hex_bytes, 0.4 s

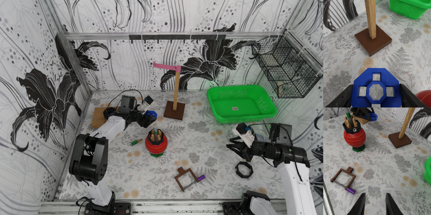R 292 679 355, -65 57 50, 61 1 79, 32. L -65 769 570, 61 62 49, 63 0 -78, 66. Camera 919, 0 78 63, 100 0 0

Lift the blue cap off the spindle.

800800800800800800A5D68677F9C577980484857F
